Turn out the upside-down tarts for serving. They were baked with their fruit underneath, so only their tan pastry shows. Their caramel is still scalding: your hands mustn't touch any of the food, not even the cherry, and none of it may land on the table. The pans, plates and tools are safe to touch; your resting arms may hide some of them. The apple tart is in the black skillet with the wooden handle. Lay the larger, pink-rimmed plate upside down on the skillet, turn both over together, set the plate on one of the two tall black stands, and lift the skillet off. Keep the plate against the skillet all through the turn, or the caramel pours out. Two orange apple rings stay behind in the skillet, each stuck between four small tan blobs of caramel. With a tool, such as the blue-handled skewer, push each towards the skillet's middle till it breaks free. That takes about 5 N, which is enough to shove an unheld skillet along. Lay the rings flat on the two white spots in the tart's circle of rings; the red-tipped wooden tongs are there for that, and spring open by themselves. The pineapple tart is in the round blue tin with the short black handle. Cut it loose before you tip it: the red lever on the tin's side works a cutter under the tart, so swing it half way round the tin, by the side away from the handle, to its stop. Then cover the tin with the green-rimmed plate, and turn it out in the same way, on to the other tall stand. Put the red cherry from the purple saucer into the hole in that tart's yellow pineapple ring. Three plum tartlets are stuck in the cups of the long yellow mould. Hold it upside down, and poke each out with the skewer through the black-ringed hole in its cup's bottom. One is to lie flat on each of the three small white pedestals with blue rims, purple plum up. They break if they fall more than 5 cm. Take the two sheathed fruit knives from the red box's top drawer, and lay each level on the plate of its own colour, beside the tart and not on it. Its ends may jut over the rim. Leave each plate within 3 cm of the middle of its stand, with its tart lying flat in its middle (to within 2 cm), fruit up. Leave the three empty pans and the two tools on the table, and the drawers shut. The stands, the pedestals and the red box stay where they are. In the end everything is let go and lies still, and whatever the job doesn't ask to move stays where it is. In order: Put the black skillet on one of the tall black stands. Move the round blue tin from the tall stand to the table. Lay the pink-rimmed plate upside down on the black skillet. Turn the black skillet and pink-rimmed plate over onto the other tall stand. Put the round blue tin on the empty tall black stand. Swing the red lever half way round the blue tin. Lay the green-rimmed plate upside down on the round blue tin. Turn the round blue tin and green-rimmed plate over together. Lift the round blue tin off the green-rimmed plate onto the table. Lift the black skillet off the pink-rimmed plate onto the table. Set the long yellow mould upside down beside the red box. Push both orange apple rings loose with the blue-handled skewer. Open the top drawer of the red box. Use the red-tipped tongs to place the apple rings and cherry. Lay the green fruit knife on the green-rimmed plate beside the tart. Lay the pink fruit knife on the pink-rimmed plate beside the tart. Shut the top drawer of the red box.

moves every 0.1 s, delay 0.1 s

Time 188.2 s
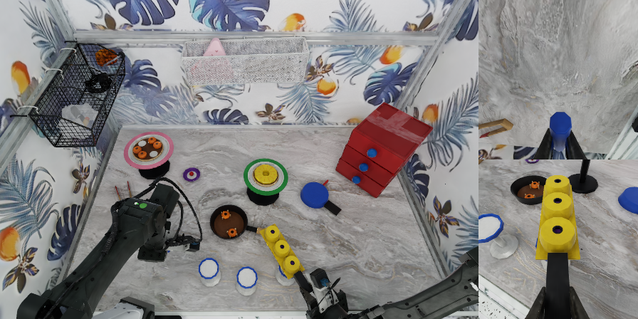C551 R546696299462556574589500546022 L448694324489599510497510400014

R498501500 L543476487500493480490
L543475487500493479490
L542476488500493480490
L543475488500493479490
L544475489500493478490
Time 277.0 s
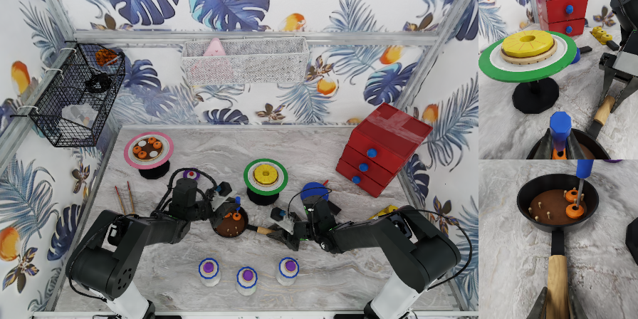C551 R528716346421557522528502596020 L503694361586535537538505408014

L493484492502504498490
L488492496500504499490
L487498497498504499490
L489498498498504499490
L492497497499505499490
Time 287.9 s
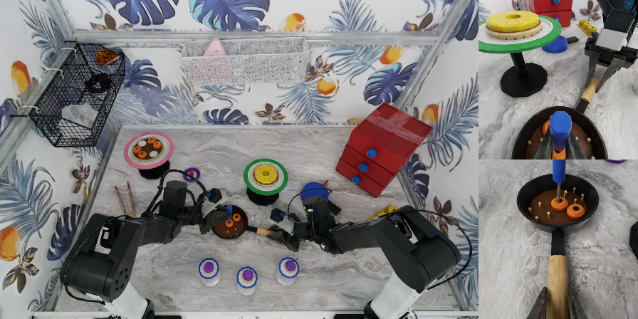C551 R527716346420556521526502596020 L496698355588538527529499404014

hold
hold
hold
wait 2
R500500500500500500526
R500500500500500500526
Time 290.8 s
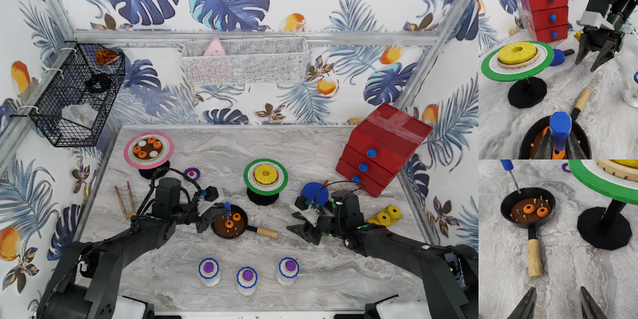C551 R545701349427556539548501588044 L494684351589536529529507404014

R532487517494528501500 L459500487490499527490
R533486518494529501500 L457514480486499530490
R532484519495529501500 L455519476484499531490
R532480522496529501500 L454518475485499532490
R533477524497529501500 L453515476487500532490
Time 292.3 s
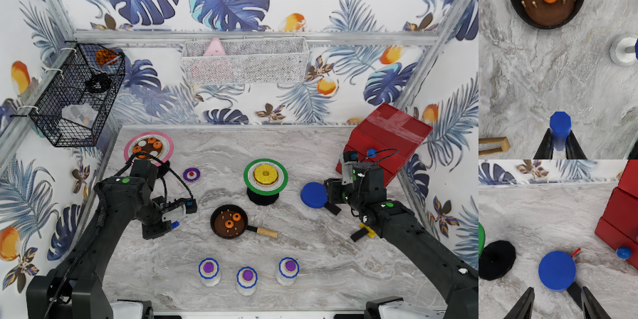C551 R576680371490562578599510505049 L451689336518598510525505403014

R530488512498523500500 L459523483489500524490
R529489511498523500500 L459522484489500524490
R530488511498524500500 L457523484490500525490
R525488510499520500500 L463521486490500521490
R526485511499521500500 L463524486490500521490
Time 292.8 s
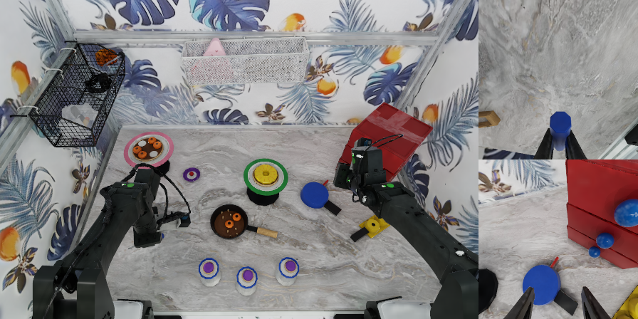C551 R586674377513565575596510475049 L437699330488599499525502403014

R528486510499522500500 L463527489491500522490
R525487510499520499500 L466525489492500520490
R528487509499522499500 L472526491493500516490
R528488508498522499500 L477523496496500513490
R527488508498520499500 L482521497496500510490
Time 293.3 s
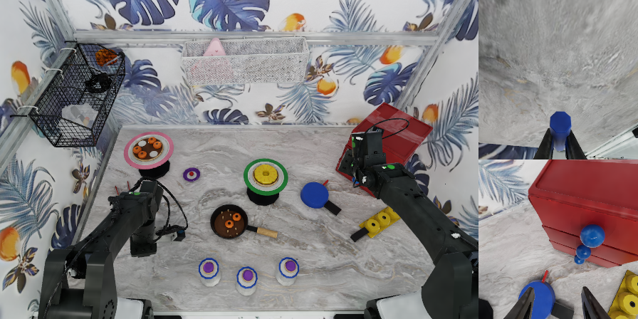C551 R592669382527566570589510456049 L430708327474596493525500403014

R525490506498519499500 L485516497496500508490
R522492502498517498500 L488511498497500507490
R519493502498515498500 L489509497497500506490
R517494501499513498500 L490509495496500505490
R516495501499512498500 L490508494495500505490
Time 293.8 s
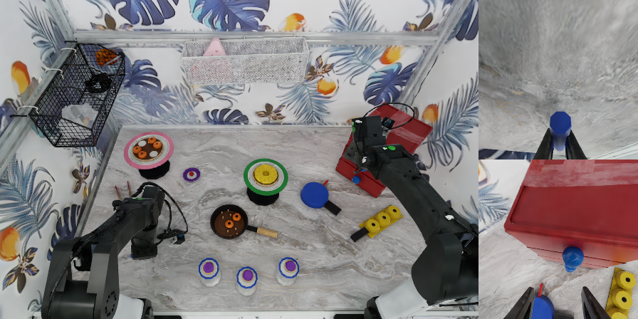C551 R598665386539568562579510440049 L429714328470595495525502403014

R514496501499510498500 L490507493495499505490
R511496500500507498500 L490508493494499505490
R509497499500505498500 L491509492494500505490
R508498499500504498500 L491510492494500505490
R507497500500504497500 L491507491495500505490
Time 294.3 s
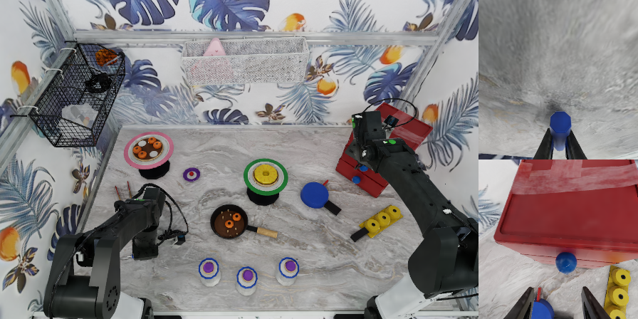C551 R600665386542569559576509435049 L429716329470595494525502403014

R507497500501504497500 L491505492495500505490
R507497501501503497500 L491504492495500504490
R506497501501503498500 L492504492495500504490
R506497501501503498500 L492504492495499504490
R506497501501503498500 L492504492495499504490
R506497501501503498500 L492504492495500504490
R506497501501503498500 L492504492495500504490
R506497501501503498500 L492504492495500504490
R505497501501503498500 L492504492495499504490
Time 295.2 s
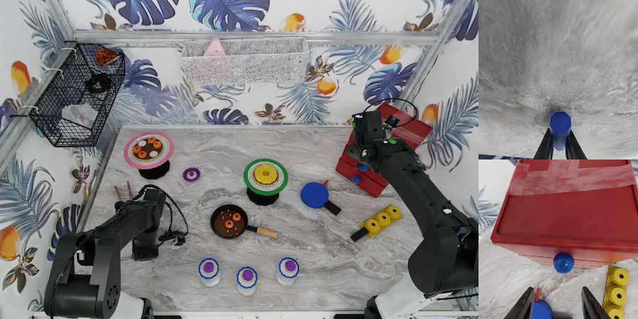C551 R601665386544569558575509434049 L428716329469595495524502403014

R503498501 L492504492495499504490
R502499500 L492504492495499504490
L492504492495500504490
L492504492495500504490
L493503492495500503490
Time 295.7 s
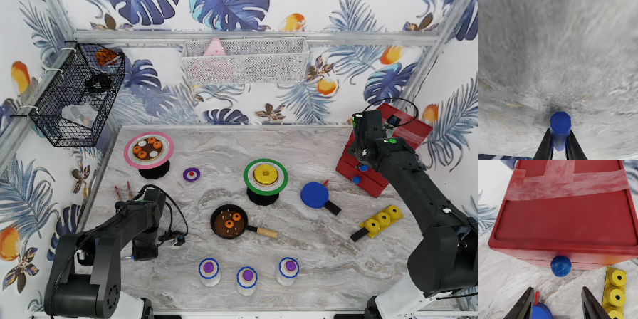C551 R602664386545568558574508433049 L428717329468595494524503403014

L494503492495499503490
L494503492495499503490
L494503492495499502522
L495503492495500502522
L495503492495500502518
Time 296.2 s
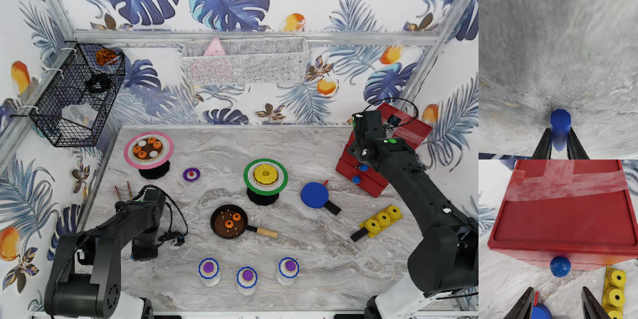C551 R602664386546568558573508433049 L427717328468594494524502403026

L495502493495500502500
L495502493495500502500
L495502493495500502500
R506509506498502499500 L498495494495500502500
R512517512496504499500 L501488494495500502500
R515521515495505499500 L504479496495500502500
R515519514495505499500 L506471499497499502500
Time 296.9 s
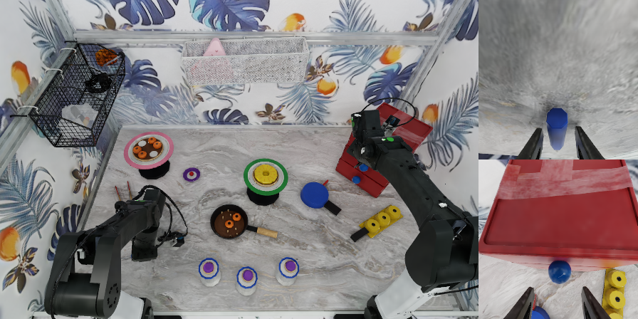C551 R604668388548569554572505431049 L427716328467594492525501403035

R512512511497504500500 L503469508502495501500
R509507508499503500500 L498469515506490501500
R506503504 L492478520510485500500
R503501501 L488486523513482499500
L485493524514480498500
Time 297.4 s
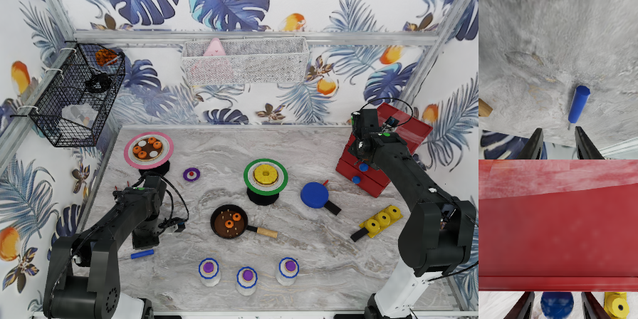C551 R608673391550571549569502427049 L428707335468595499535511407035

L485494529517480498500
L486494534519481497500
L486495535520481497500
L486495535520481497505
L486495535520480496505
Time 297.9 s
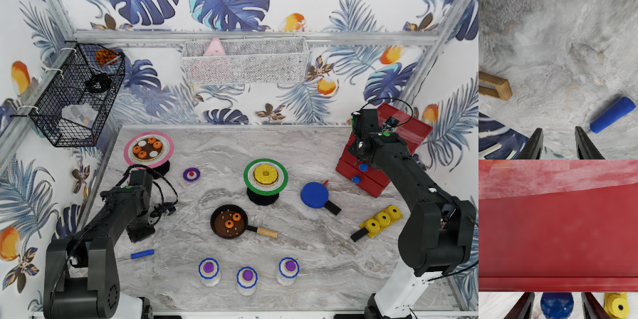C551 R608673391550571549569502427049 L423706343471595510555525420036

L487496534520480495506
L486497533520480495500
L487498532520480495505
L487499530520480494500
L487501527520480494505
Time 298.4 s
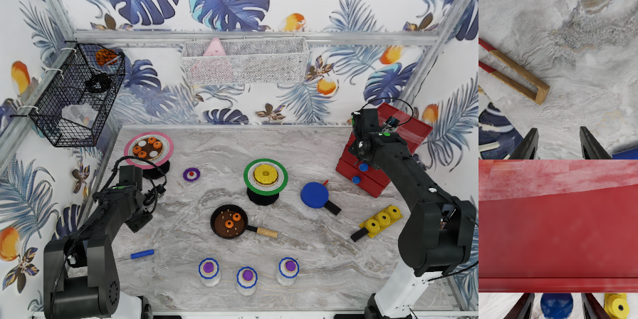C551 R608673391550571549569502427049 L419705354472592527573538443045

L486501526520480493500
L486500526520481493500
L486499526521481493500
L487498525522481493506
L487498524522481492506
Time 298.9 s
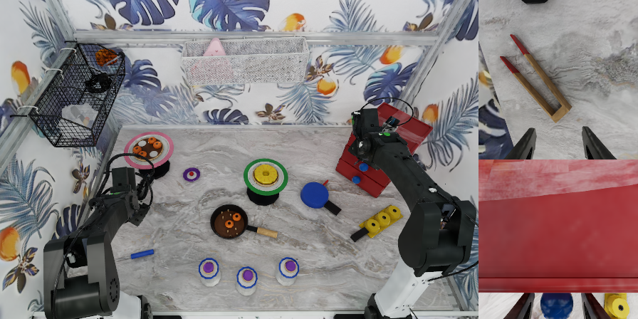C551 R608673391550571549569502427049 L415706361472587541586541471050

L486496524523481492506
L485495525523481492500
L486495524524482491505
L486494523524482491500
L486493521524483491500
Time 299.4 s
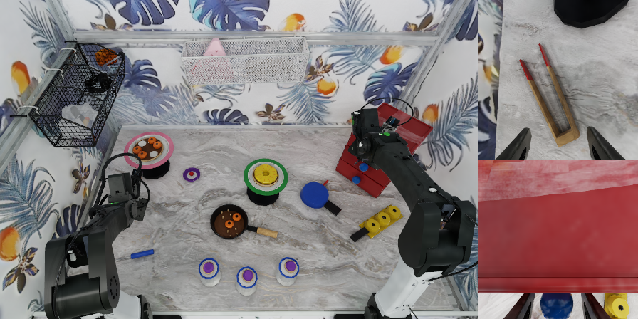C551 R608673391550571549569502427049 L412707367471578555594535500059

L486492521525483491500
L488492518519487494500
L488491516519488494500
L488490516521487494500
L488492513518489495500
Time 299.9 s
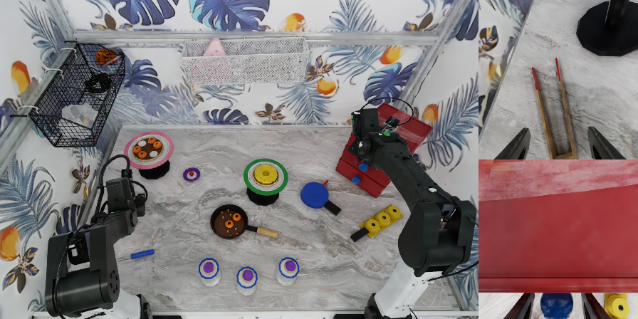C551 R608673391550571549569502427049 L410706371468568566595523522060

L488493512519488494500
L487490513521487493500
L487490511524487492500
L486489509525486492500
L488488508520490495500
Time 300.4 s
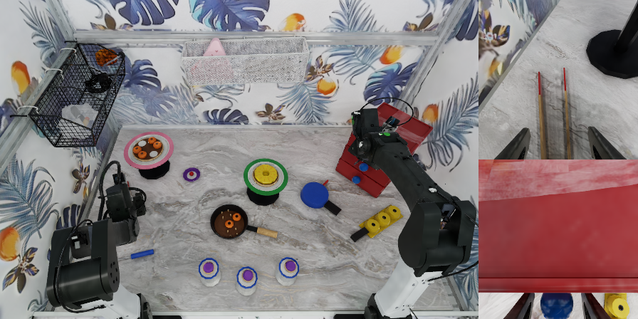C551 R608673391550571549569502427049 L408708373466558574593508537060

L490485509515493498500
L491484509511495500500
L492488507507496501500
L493493504504497501500
L493495503503497501500
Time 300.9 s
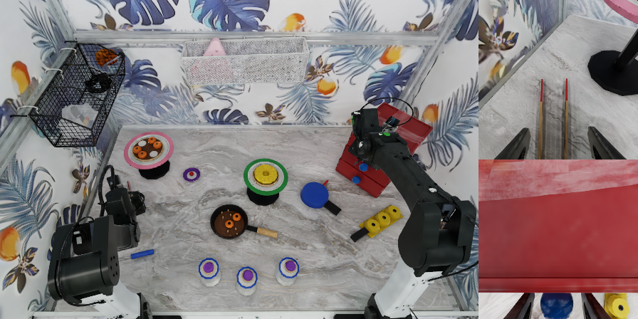C551 R608673391550571549569502427049 L408706375464550579591498542060

L493495503503498501500
L493495503503498502500
L493495503503498502500
L493495503503498502500
L493496503502497502500
L493496502502497502500
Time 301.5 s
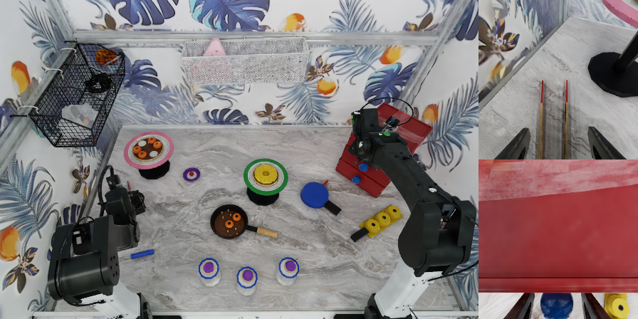C551 R608673391550571549569502427049 L407705375464550579590498543060

L493496502502498502500
L494496503502498501500
L494496503502498501500
L494496502502498502500
L493496502502498502500
L493496502502498502500
L493496502502497502500
L493496502502497502500
L493496502502497502500
L494496503502498501500
L494496503502498501500
L494497502502498501500
L494496502502498502500
R500500500500500500460 L494496502502498502500
R500500500500500500460 L494496502502498502500
R500500501500500500471 L494496502502498502500
R500500500500500500472 L494496502502498502500
R500500500500500500472 L494496502502498502500
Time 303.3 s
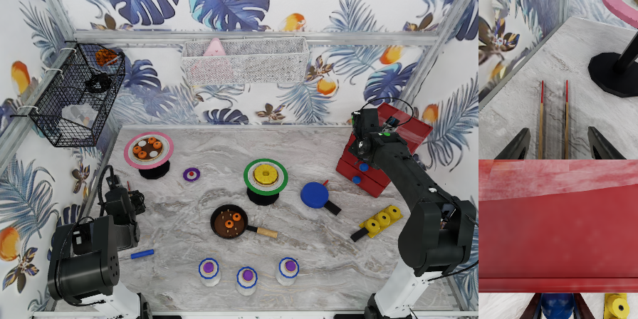C551 R608673392550571549569502427029 L407705375464550579590498543060

R500500500500500500472 L494497502502498501500
R497500496 L495498502
R493500493 L496499501
R487500487 L497499501
R483501482 L497499501
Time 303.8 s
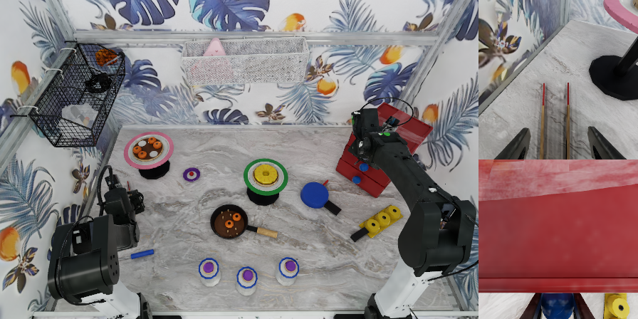C551 R608673392550571549568502427029 L406705375463548579590498543060

R475501472 L497499501
R468501465 L498499501
R464501460 L498500501
R462501459 L498499501
R472501468 L498500501
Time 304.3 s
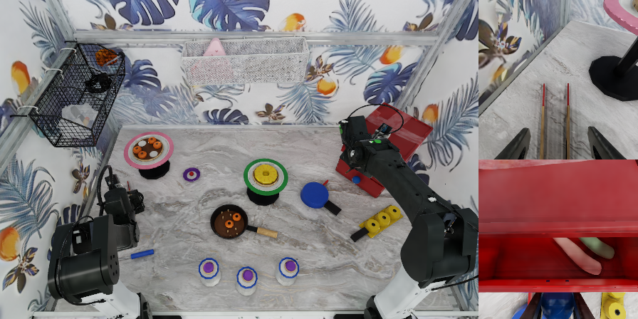C551 R598673382551570549568502427029 L406705375463548580590498543060

R473501468 L498499501
R473501468 L498499501
R475501469 L498499501
R477501470 L498499501
R480501473 L498499501
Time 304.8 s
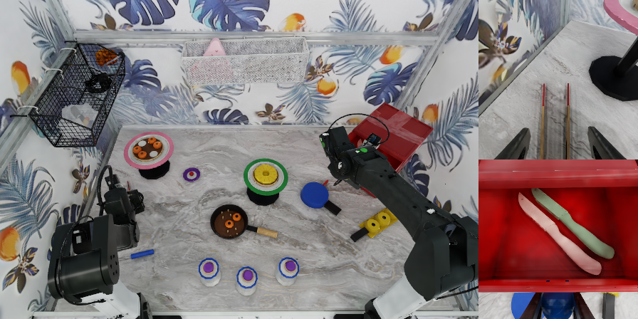C551 R588673374551570549568502426029 L406705375463548580590498543060

R482501475 L498499501
R487501480 L498499501
R490501482 L498499501
R490501482 L498499501
R490501482 L498499501
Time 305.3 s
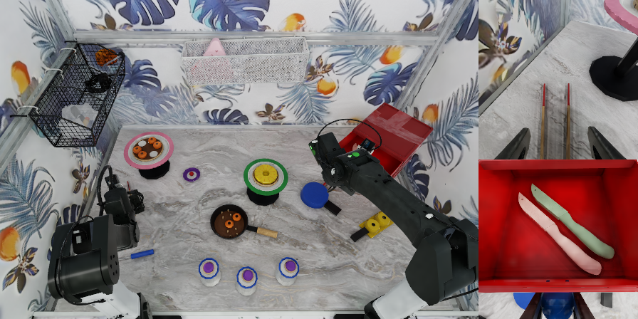C551 R584673370552570549567502426029 L406705375463548579590498543060

R491501483 L498499501
R492501483 L499499501
R492501483 L499498501
R491501482 L499498502
R493501484 L499498502
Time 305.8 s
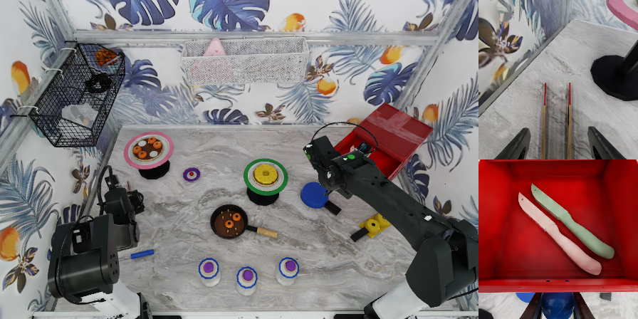C551 R581673368552570549567502426029 L406705375462548579590498544060

R495501486 L499498502
R497500488 L499497502
R498501488 L499497502
R498500489 L499497502
R498500489 L499497502
R498501489 L499497502
R498500489 L499497502
R498500489 L499497501
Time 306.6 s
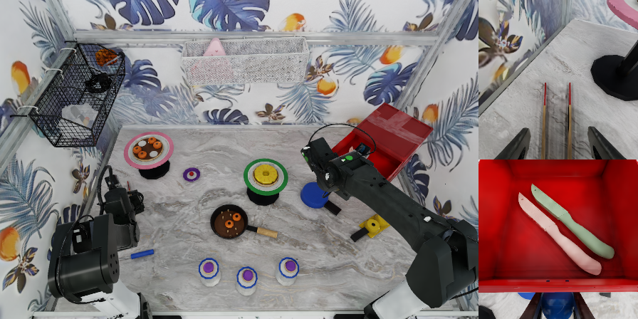C551 R580673367552570549567502426029 L406705375462548579590498544060

R498501489
R498501489
R498500489
R498501489
R498500489
R498500489
R498500489
R498500489
R498500489
R499501490
R500501493
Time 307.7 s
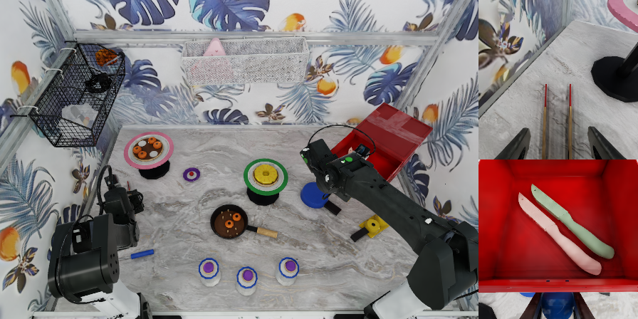C551 R580673365551570550568502427029 L406705375462548579590498544060

R502501495
R502500497
R502500497
R502501497
R502501497
R502500497
R502501497498500500524
R502501497498500500524
R502501497498500500521
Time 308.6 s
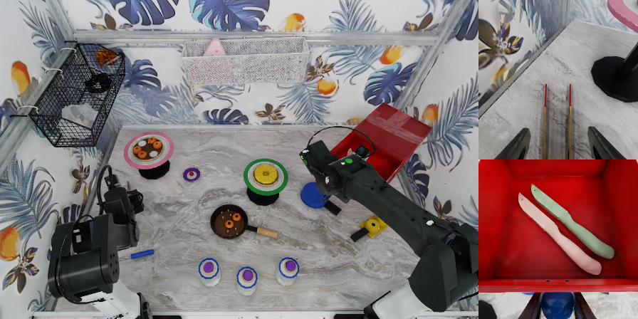C551 R579673365551570550568502427040 L406705375462548579590498544060

R502500497
R502500497
R502500497
R498495494 L498509504498500500500
R495491491 L495518507495501499500
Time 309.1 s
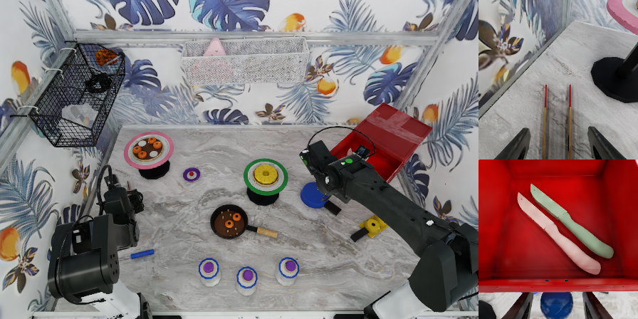C551 R579673364551570549568502427051 L406704375462548579590498544060

R491483487 L494526509493501499500
R489476487 L494533509492501498500
R497465492499496501500 L497531506492501498500
R507459496497492500500 L498526506493501499500
R510468498496492499500 L500518504495501500500
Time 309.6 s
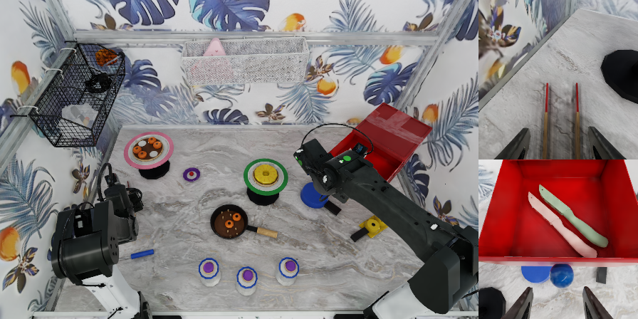C551 R575666362548571551570504429051 L403711379462553576589499546060

R515469503494486499495 L500518502495501500500
R518472508491481498495 L501519501495501499500
R515478509492483498500 L501518500495501499500
R513476512493479499493 L501515499496501500500
R512478514492475500493 L501513498496501500500
